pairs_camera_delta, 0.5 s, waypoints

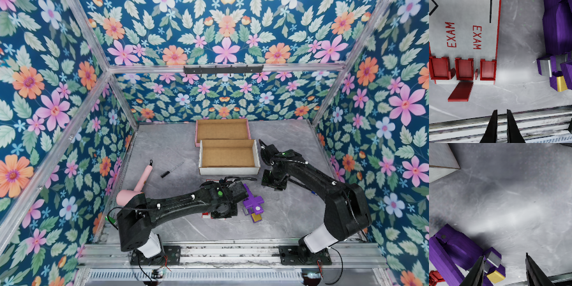R 257 205 875, -1 61 79, 94 27 -20, 47. L 49 294 799, 18 50 85, 98 -11 -14, 10. Camera 910, -2 -61 -79

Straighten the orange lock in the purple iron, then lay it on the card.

R: position x=+40 y=-11 z=+2 rotation rx=+2.6 ry=+8.8 rz=+15.2 grip=-6 | L: position x=+80 y=-27 z=-19 rotation rx=-1.8 ry=+6.8 rz=-16.2 grip=-10
